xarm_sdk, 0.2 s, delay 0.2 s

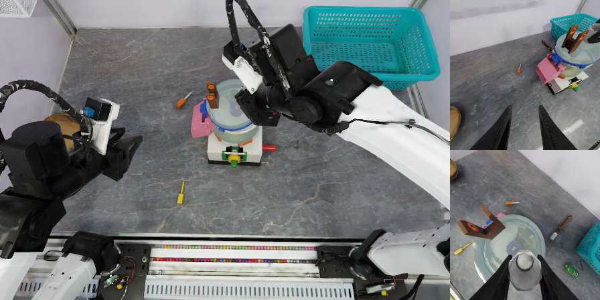R 328 -32 215, 52 38 -77, 68 -72 11, 38. L 237 219 204, 75 -37 -55, -44 -90 0, 41. Camera 5 -2 693, 38 3 -92, 1 -100 -3
right.set_servo_cartesian([327.6, -32.4, 215.3, 171.9, -39.3, 48.6])
right.set_gripper_position(336)
left.set_servo_cartesian([236.6, 218.8, 204.4, 179.9, -56.7, -25.9])
left.set_gripper_position(371)

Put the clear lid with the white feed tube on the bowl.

right.set_servo_cartesian([325.3, -35.1, 213.2, 171.8, -38.8, 48.4])
right.set_gripper_position(0)
left.set_servo_cartesian([236.5, 218.8, 204.4, 180.0, -56.7, -25.9])
left.set_gripper_position(362)
